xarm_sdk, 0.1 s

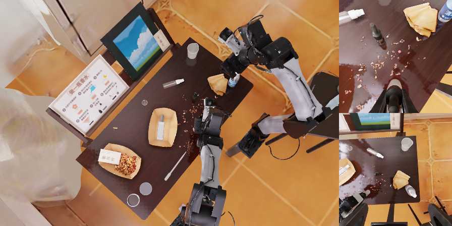R 273 -278 303, 47 -2 -88, -3 -100 1, 92. L 218 -113 73, 40 -45 -80, -76 -65 -1, 21. Camera 128 215 1230, 18 -20 -96, -75 -67 0
right.set_servo_cartesian([272.6, -278.0, 302.7, 179.5, -28.1, -1.6])
right.set_gripper_position(850)
left.set_servo_cartesian([218.3, -113.0, 73.4, -179.4, -37.3, -49.5])
left.set_gripper_position(195)

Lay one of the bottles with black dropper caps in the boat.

right.set_servo_cartesian([272.5, -277.9, 302.7, 179.5, -28.1, -1.6])
left.set_servo_cartesian([227.4, -93.7, 113.1, -178.8, -29.5, -51.4])
left.set_gripper_position(0)
